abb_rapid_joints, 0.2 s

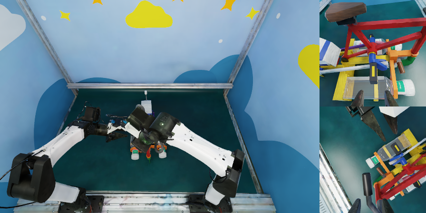R joints 60 94 103 -72 0 -2, 200 21 253, 22 38 -90, 87 -49 0, 27. L joints -10 85 56 -31 57 64, 295 112 165, 13 -86 -49, -99 -8 -13, 27. Camera -99 -61 871, 63 -1 -78, -1 -100 0
T_ROB_R: MoveAbsJ [60.3,94.0,103.2,-72.2,-0.2,-1.8], vmax, fine, tool0;
T_ROB_R: g_MoveTo 26.8;
T_ROB_L: MoveAbsJ [-9.9,84.8,55.9,-31.2,56.9,63.9], vmax, fine, tool0;
T_ROB_L: g_MoveTo 26.7;

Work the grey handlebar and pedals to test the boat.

T_ROB_R: MoveAbsJ [60.7,92.7,105.6,-72.1,-0.2,-1.9], vmax, fine, tool0;
T_ROB_R: g_MoveTo 27.3;
T_ROB_L: g_MoveTo 26.8;
